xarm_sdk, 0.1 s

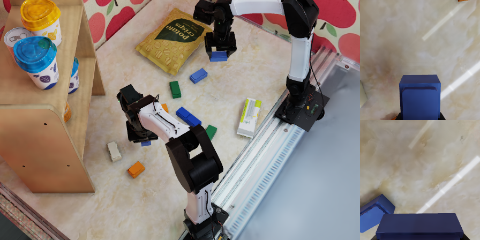R 317 -258 84, 0 1 -100, -77 -64 0, 63. L 318 174 83, 17 -15 -97, -68 -73 0, 31. Camera -135 607 1170, 31 -43 -85, -80 -59 1
right.set_servo_cartesian([317.0, -257.6, 84.2, -179.9, 0.5, -50.2])
right.set_gripper_position(572)
left.set_servo_cartesian([318.1, 174.4, 82.6, -179.8, -13.0, -43.0])
left.set_gripper_position(280)

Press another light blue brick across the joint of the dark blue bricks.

right.set_servo_cartesian([316.8, -257.5, 84.4, -180.0, 0.5, -50.2])
right.set_gripper_position(459)
left.set_servo_cartesian([307.3, 135.2, 78.6, -180.5, -13.8, -56.4])
left.set_gripper_position(169)
